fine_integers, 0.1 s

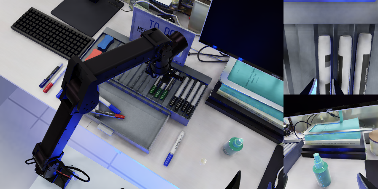R 241 -256 164, 98 19 -8, 18 -97 -17, 88. L 454 131 77, 16 0 -99, -4 -100 0, 20. Camera 25 -26 867, 38 21 -90, 48 -88 0
24072,-25559,16440,-21371,-234,-19481,8760,45370,13129,7746,31296,-663,2582,2001

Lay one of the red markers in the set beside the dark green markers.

24071,-25560,16452,-21356,-232,-19492,8760,44252,13494,10144,31278,594,2752,2880
